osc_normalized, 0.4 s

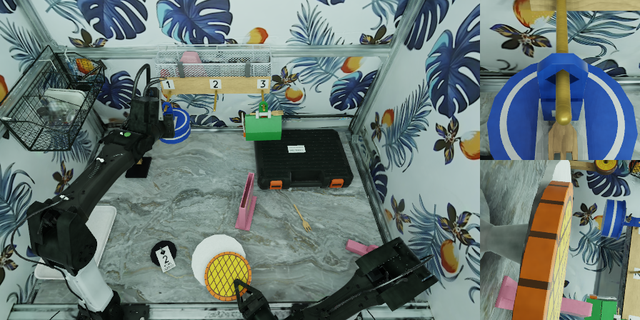R 61 -57 121, 81 56 -18, 9 18 98, 35. L 519 188 294, 87 0 -50, 0 -100 0, 48. Camera -127 -58 898, 63 0 -78, -1 -100 0

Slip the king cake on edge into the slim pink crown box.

[0.002, 0.001, 0.002, -0.007, -0.003, -0.002, 0.62, 0.000, 0.000, 0.000, 0.000, 0.000, 0.000, -0.03]
